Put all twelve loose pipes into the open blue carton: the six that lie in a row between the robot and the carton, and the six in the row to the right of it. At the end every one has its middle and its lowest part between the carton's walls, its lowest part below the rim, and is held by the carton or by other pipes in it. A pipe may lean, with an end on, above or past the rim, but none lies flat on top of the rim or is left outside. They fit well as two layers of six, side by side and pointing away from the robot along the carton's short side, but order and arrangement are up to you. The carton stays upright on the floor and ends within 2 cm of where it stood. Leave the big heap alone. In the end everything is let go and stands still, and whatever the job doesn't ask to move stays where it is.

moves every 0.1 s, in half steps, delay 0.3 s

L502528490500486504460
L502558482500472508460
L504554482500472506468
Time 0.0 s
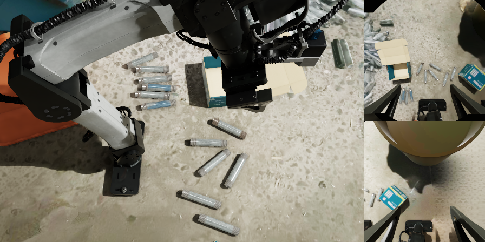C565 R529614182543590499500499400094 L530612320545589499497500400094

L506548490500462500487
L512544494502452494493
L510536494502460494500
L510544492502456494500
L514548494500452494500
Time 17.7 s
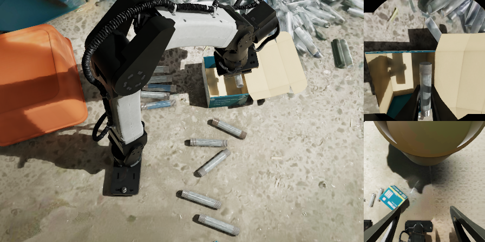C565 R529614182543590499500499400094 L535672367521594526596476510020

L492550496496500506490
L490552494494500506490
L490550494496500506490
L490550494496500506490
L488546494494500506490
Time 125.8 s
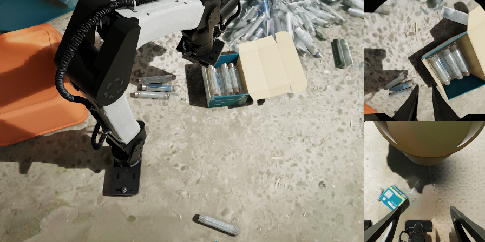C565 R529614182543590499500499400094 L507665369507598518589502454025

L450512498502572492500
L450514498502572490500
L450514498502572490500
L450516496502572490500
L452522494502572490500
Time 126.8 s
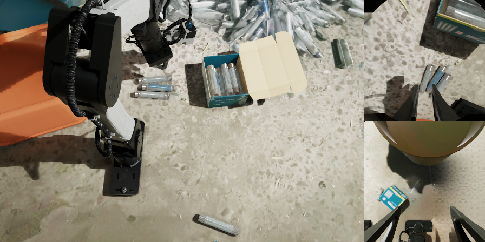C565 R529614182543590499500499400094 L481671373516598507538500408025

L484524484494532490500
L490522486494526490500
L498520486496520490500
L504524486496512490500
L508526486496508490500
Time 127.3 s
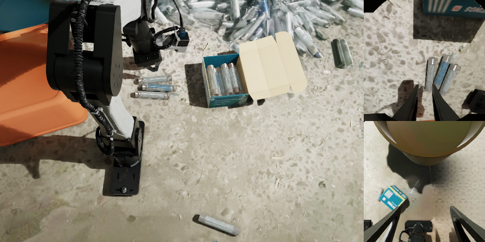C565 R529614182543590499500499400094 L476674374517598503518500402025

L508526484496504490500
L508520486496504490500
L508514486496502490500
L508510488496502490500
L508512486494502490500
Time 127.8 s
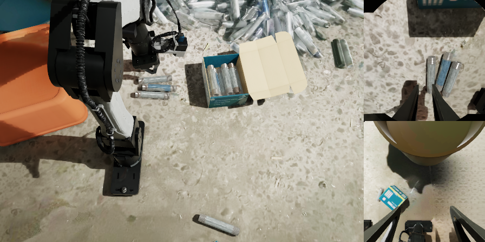C565 R529614182543590499500499400094 L475677373517598502512500401025

L508510484494502490500
L506510484494502490500
L504508486494502492500
L504506490496502494500
L504502494
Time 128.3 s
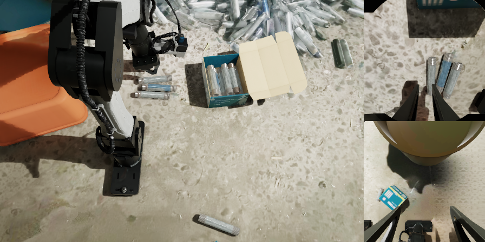C565 R529614182543590499500499400094 L476678373518598502511500401025

L502502496
hold
hold
hold
L498508498500498500506
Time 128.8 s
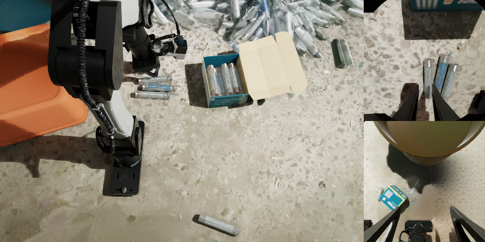C565 R529614182543590499500499400094 L476678372522598500510498401025

L500514498500498500506
L500518498
L500514502
L502514506
L502514508
L502516506
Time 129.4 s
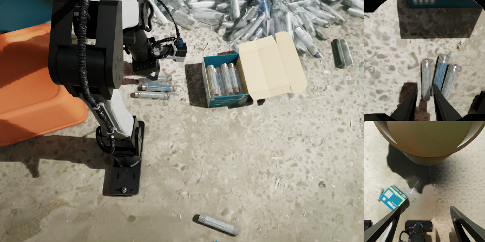C565 R529614182543590499500499400094 L476681371522598499510496401030

L502510506
L502504506
L502500508
L502500506
L502500504
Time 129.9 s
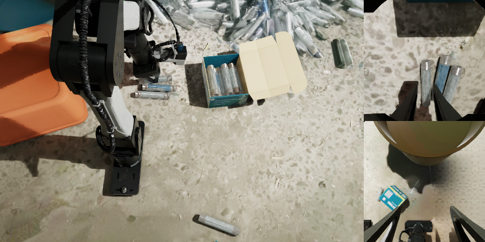C565 R529614182543590499500499400094 L476683371522598499510496401030

hold
L500506502
L500512500
L500512500
L500514500
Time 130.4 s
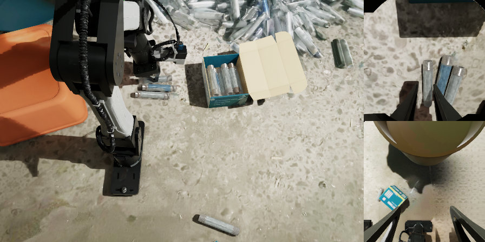C565 R529614182543590499500499400094 L476683371522598500510498401030

L500514502
L500512502
L500508502
hold
hold
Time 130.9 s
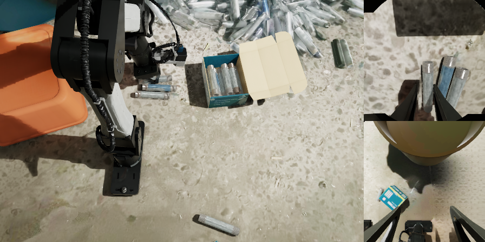C565 R529614182543590499500499400094 L476686371522598500510497401030

hold
hold
L500500500500498502478
L500500500500498502478
L500500500500498502489
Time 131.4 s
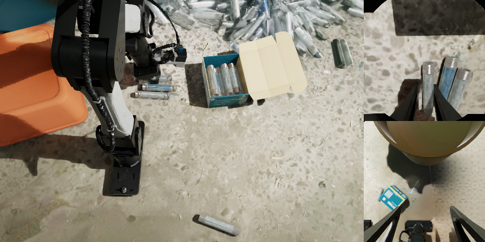C565 R529614182543590499500499400094 L476687371522598500510498401030

L500500500500500502490
L500500500500500502490
hold
L500458500500498502490
L502416500500496502490
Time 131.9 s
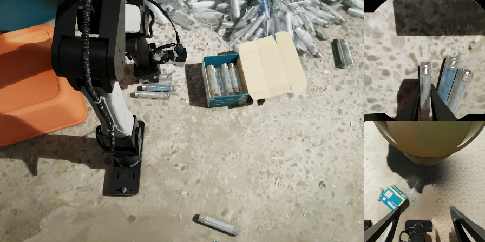C565 R529614182543590499500499400094 L476687371522598500512498401020

L518404498500480500490
L534406500504466500490
L544428488500454502490
L546444482494446502490
L544446490496440502490
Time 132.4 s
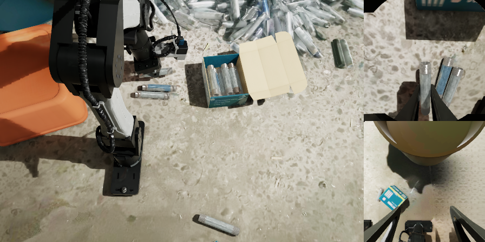C565 R529614182543590499500499400094 L478679373522597502517499401019

L544442500502438502490
L544440506506436502490
L546440508506436502490
L546442508506434502490
L546442508508434502490
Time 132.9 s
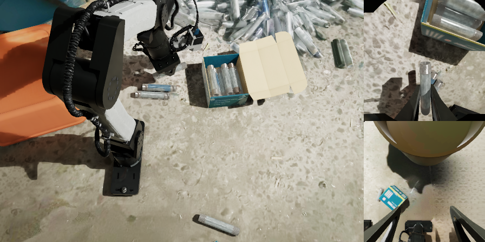C565 R529614182543590499500499400094 L489673369521598505544495410019

L546444508508434502490
L546446510510434502490
L546448512510432502490
L546454512508432504490
L546464512506432504490
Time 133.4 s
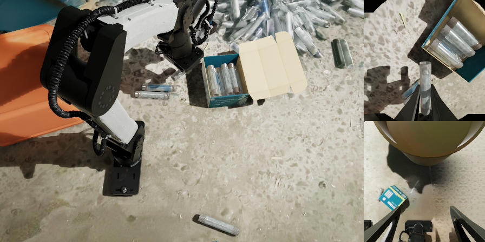C565 R529614182543590499500499400094 L500667367517598510572495430020

L546470510506432506490
L546474510508434506490
L546476510508434504490
L544484512510434504490
L542492512510434504490
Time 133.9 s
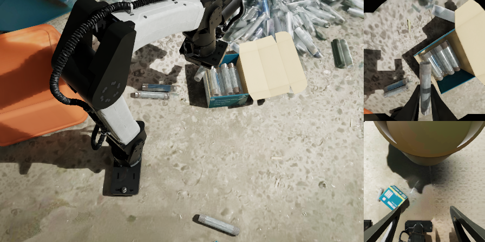C565 R529614182543590499500499400094 L513663366511598515591496460020

L536508512510434506490
L530518512510436506490
L514518514510452504490
L504514518512470502490
L502510522514482500490
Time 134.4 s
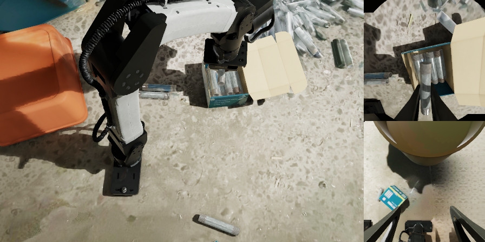C565 R529614182543590499500499400094 L524666364503599517600498495020

L500516522514490502490
L498520518512496504490
L498514518512498504490
L498510518512500504490
L500508520512500504490
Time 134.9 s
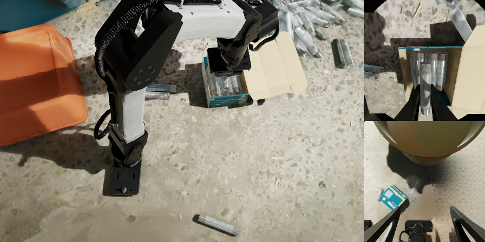C565 R529614182543590499500499400094 L525672364499599516599500511020

L498512518512500504490
L496514518512500504490
L496516516512500504490
L498508518512500504490
L500502520512500504490
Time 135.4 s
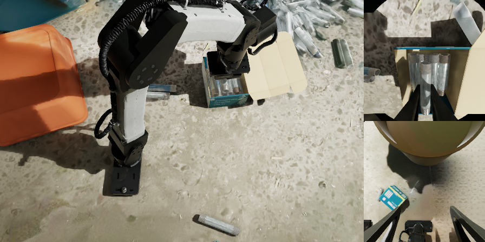C565 R529614182543590499500499400094 L525675364499599517599499512020

L500496518512500504490
L498496518512500504490
L498496518512500504490
L498494516512500504490
L496496512510500504490
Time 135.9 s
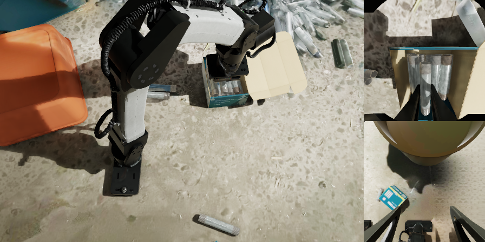C565 R529614182543590499500499400094 L525677364499599517599499512020

L498496508506500504490
L498498504
hold
hold
hold
